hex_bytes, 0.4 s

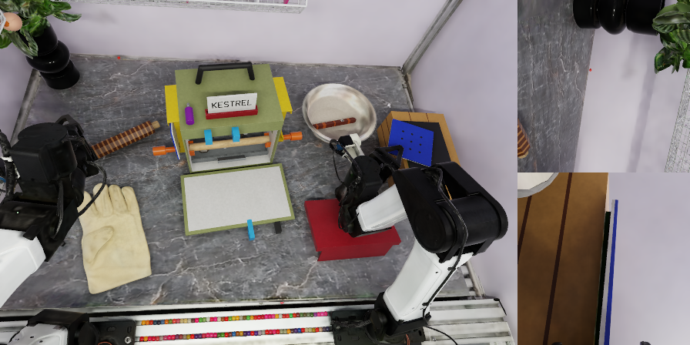R 395 638 383, 76 7 65, 3 -100 7, 42. L -312 531 339, -32 38 87, -16 -92 35, 41. Camera 734, 8 89 45, 100 -9 0

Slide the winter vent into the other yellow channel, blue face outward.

7F78038028008008008F28008008008008008008E6
